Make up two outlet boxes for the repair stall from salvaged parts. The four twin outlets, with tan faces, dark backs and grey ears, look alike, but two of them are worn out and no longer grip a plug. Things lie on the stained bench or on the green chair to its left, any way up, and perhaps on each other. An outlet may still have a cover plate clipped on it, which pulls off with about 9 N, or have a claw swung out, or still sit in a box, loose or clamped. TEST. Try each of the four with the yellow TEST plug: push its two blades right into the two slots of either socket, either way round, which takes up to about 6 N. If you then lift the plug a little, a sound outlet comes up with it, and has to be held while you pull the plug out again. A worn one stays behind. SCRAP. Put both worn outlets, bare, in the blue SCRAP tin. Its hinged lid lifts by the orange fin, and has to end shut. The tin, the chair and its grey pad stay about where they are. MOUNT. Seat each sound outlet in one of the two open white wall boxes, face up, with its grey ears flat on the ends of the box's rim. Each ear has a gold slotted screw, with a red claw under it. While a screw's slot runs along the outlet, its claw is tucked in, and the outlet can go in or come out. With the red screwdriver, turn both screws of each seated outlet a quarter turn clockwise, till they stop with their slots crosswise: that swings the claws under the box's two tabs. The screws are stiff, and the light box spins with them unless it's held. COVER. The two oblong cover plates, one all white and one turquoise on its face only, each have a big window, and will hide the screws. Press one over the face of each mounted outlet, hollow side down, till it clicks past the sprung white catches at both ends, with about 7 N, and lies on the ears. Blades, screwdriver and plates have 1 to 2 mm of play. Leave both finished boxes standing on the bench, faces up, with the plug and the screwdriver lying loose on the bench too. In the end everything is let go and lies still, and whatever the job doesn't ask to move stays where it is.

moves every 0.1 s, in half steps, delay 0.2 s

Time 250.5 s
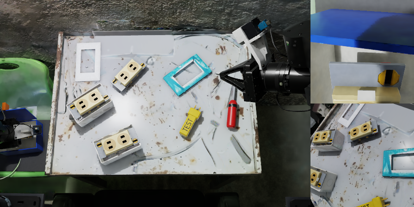C571 R529666320424558529561549562000 L362802321496598520512521403039

L511514494
L512508496
L512506496
L512506496
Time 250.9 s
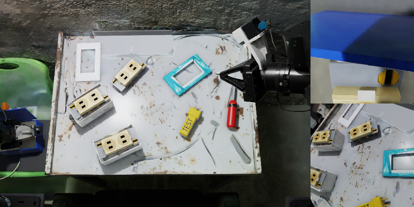C571 R529666320424558529561549562000 L362804321496598520512520403039

L511506494
L507504496
L506502499
L504500503
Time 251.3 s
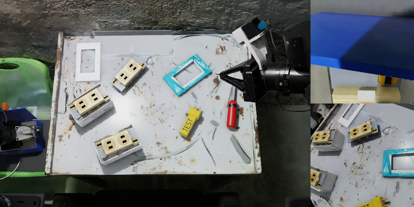C571 R529666320424558529561549562000 L363805320497598519512520403039

hold
hold
hold
L501500502500500500514
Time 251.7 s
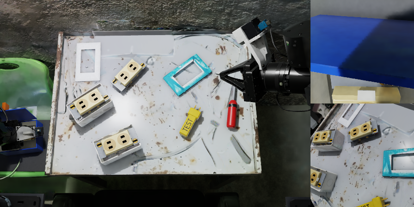C571 R529666320424558529561549562000 L363805320497598520512520403039

L501500502500500500508
hold
hold
hold
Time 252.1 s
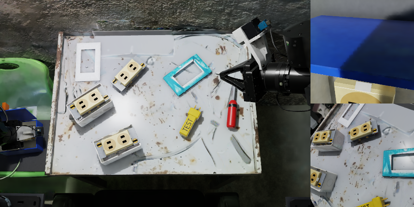C571 R529666320424558529561549562000 L363805321496598520511520403047

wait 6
L500478496
L497454495500496500500
L495428498
L486408512505492502500
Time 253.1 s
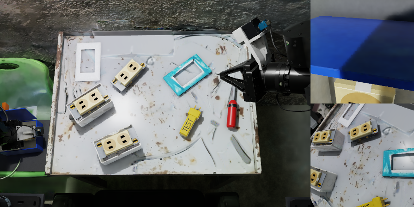C571 R529666320424558529561549562000 L364804319497598519511519403047

L480400526508492503500
L480402526508490503500
L494404519507488501500
L507408510504488498500
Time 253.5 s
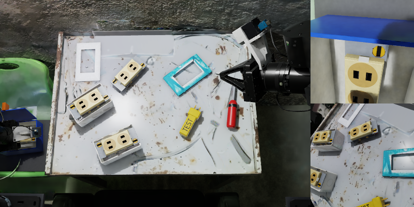C571 R529666320424558529561549562000 L365791318497598519513519403047

L515412508503486496500
L520412508503486496500
L523408510503484494514
L524404508503484494514
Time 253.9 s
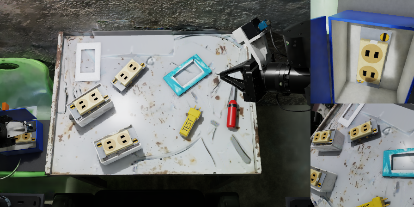C571 R529666320424558529561549562000 L367778317497598519518519404047

L531390504503480494508
L540378499503478492500
L551358494501476488500
L556348491500474487500
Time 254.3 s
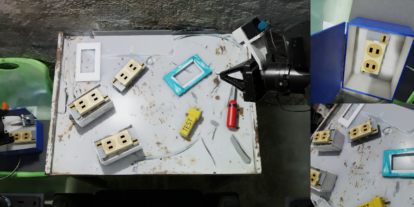C571 R529666320424558529561549562000 L373762318499598520525520405061

L558350486499472485500
L560360473494472485500
L558382463490472485500
L552398457487474484500
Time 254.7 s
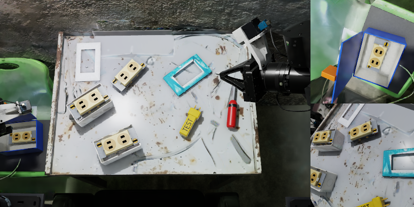C571 R529666320424558529561549562000 L381737320501597526534524409061

L550410456485476485500
L549412464486476487500
L557400480491476487500
L565388491495476487500
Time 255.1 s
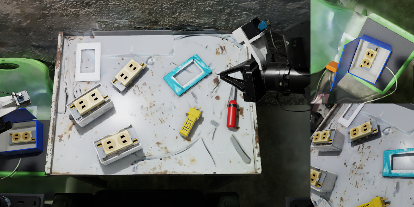C571 R529666320424558529561549562000 L389721316505597523544518412061

L583382500495472487500
L598384503494470488500
L611398510492468488500
L612410516491466491500
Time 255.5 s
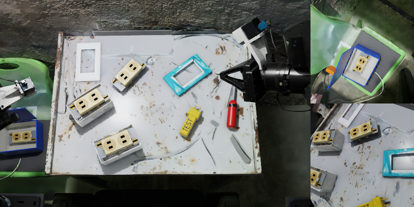C571 R529666320424558529561549562000 L403704318510597523550515415061

L605428525492466493500
L598446533493466495500
L594458537494466497500
L596460543496468497500
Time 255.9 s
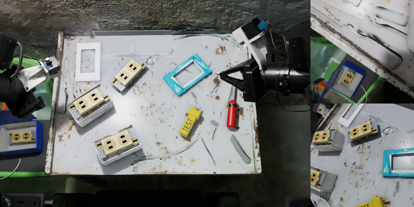C571 R529666320424558529561549562000 L425692322515597520557508418061

L611454553501470497500
L622450561503470496500
L630450564502472495500
L632454564502472495500
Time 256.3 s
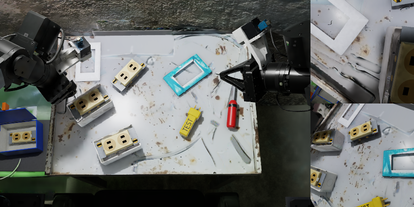C571 R529666320424558529561549562000 L445687329516597517564503423061

L615480558500472496500
L599504548501474497500
L565518534500478500500
L544516529503482501500
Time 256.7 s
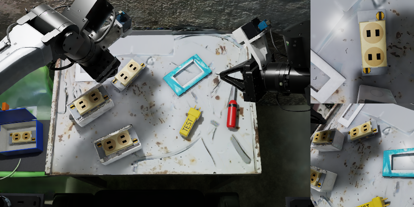C571 R529666320424558529561549562000 L469684338519597517570499429061

L520500526504486500500
L507486523509490500500
L498482519509492500500
L498482517509494500500
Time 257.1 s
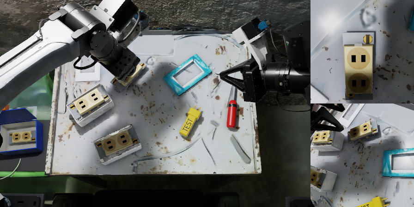C571 R529666320424558529561549562000 L475688339518597515574497432061

L498482517510496502500
L498482517510496502500
L499484516507496501500
L499488512506498499500
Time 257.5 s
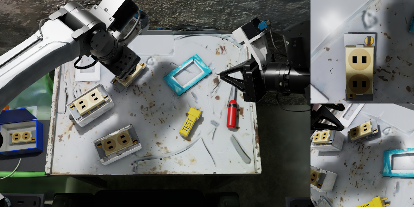C571 R529666320424558529561549562000 L474688340517597516575498433061

L498492505
L496498502
hold
hold
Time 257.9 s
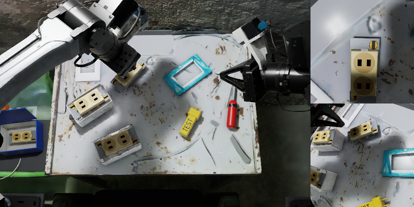C571 R529666320424558529561549562000 L474687341517597519575499434061

L505518504
L509540509
L513562511
L514574513
L513568511
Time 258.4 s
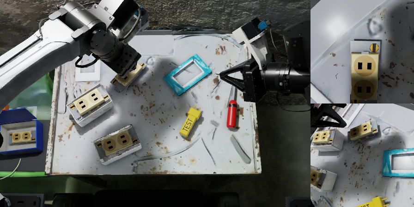C571 R529666320424558529561549562000 L475689342518596520575499434061

L510566511
L510556511
L509554509
L505554506
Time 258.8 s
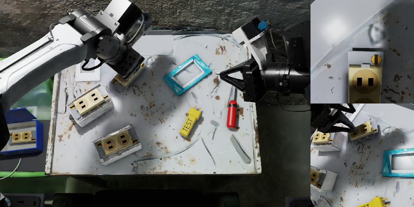C571 R529666320424558529561549562000 L477696344518596520575500434061

L504548503
L501544502
L503540501
L501542502
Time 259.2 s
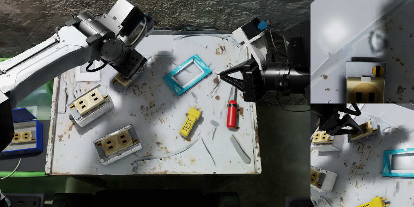C571 R529666320424558529561549562000 L478700345519596521575500434061

L500546500496500505500
L500546500496500505500
L498540496496500505500
L498534496496500505500
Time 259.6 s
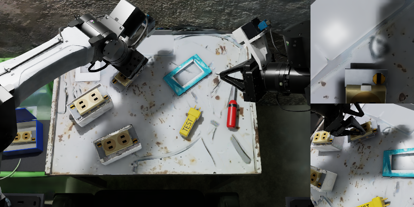C571 R529666320424558529561549562000 L478702346519596521575500434061

L497530495495500503500
L497528495495500503500
L497528495495500503500
L496528493495500503500
L496526493495500503500
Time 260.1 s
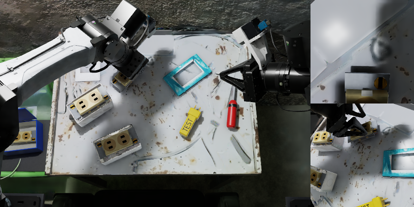C571 R529666320424558529561549562000 L478704346519596521575500434061

L497516495
L499506498
hold
hold
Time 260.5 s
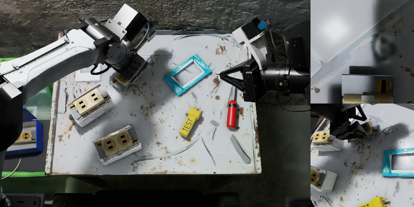C571 R529666320424558529561549562000 L478707346517597519575500434061

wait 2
L502498499500500500493
L502498499500500500493
L500498500500500500486
L500498500500500500486
L500498500500500500486
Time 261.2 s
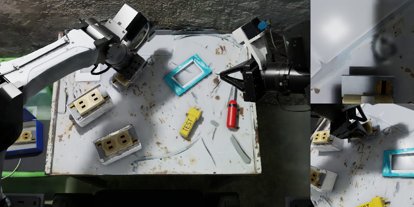C571 R529666320424558529561549562000 L478707346517597519575500434049

L500498500500500500486
L500498500500500500488
L500498500500500500493
L500498500500500500493
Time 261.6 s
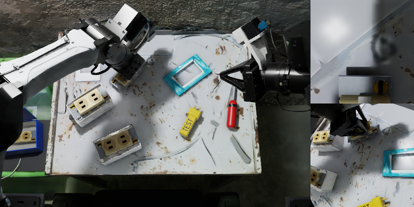C571 R529666320424558529561549562000 L478707346517597519575500434039

L500498500500500500493
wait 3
L500484500
L500470500
L500442500
L502416504
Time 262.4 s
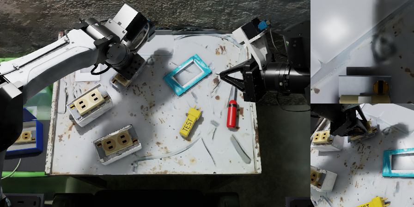C571 R529666320424558529561549562000 L477707345516597518575500434039

L496396505
L487388500504502498490
L465382489504506498490
L451374485503508496490
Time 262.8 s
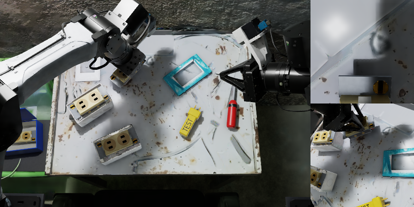C571 R529666320424558529561549562000 L477699345515597517575500434039

L420376480503512496490
L400384480503514496490
L373428469502520499490
L354476456499524503490
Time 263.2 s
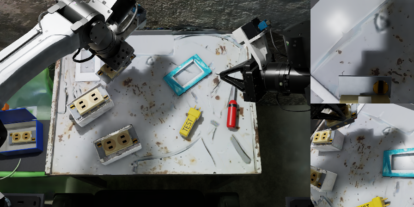C571 R529666320424558529561549562000 L468684343516597517573499432039

L348516450496528505490
L359528462501530502490
L368526471505534497490
L373522476509536495490
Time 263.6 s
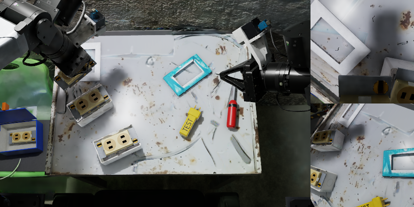C571 R529666320424558529561549562000 L442686335512599509569498427039

L376524478511536494490
L378530477511536494490
L391540480509534495490
L403546482509534495490
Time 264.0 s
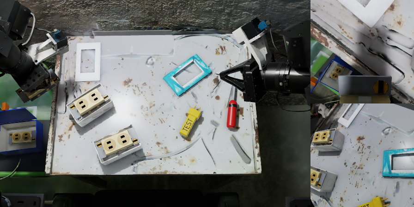C571 R529666320424558529561549562000 L418693329513599505561497421039

L412562487511534494490
L412578487512534494490
L420594489512532494490
L429608494512530494490
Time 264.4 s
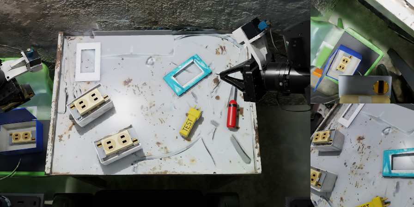C571 R529666320424558529561549562000 L401704324514599504553496415039

L446610501512528494490
L455606505514526493490
L460610509516524492490
L458618510516522492490
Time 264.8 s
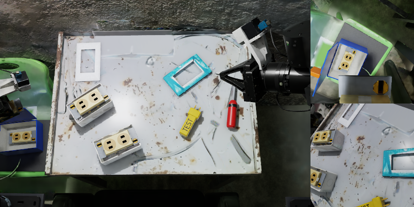C571 R529666320424558529561549562000 L389723320516599502545495411039

L456634507516520492490
L454642506516520492490
L451644505517520494490
L448642509517522494490
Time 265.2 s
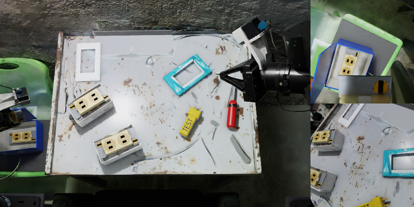C571 R529666320424558529561549562000 L382745318519598502539494408039

L447628520520520494490
L448618522520520494490
L459600517518518495490
L469588505514516493490
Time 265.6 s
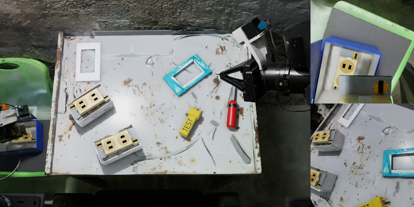C571 R529666320424558529561549562000 L373769316522598503533495406039

L487568500510514493490
L497556499507510492490
L508530498505508493490
L512514496503504492490
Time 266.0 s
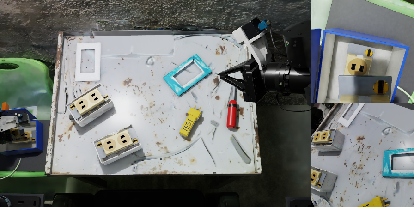C571 R529666320424558529561549562000 L368782317521598506527500404039

L512502494503502492490
L512502494500502491490
L512502494500502491490
L513500491500502491490
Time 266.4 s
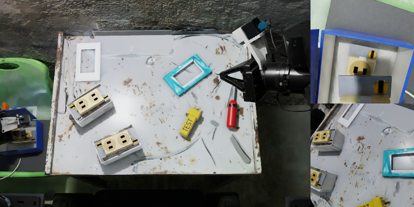C571 R529666320424558529561549562000 L367784318521597507526501403039

L514500488498500492490
L513502486496500493490
L511502487497500495490
L508502489
